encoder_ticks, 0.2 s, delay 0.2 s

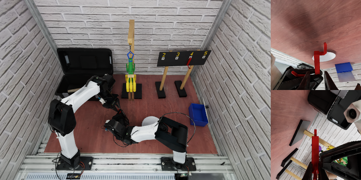R joints 71 106 54 21 61 -90, 281 46 142, 96 9 -26, 18 49 85, 11. L joints -27 108 94 -73 28 -89, 295 68 152, -18 -45 -87, 89 -46 6, 26. Camera -140 -39 904, 62 -1 -79, 0 -100 1
2856,3255,2667,2286,2746,1020,11,1746,3279,3122,1222,2368,1032,26

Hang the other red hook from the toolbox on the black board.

2931,3051,2624,1984,2785,1364,0,1897,3395,3376,1112,2303,1514,33
